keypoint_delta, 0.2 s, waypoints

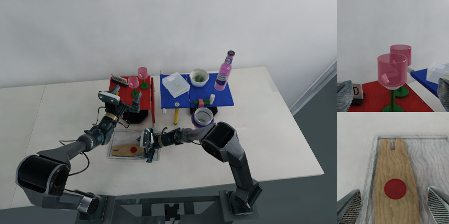R -132 876 363, -83 56 -1, -1 0 100, 78. L -161 646 520, 36 0 93, 93 -1 -36, 98. Camera 916, 1 84 54, 100 -1 0

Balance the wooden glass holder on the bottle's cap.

R498502503502500492498499501 L499500503504499499495497501
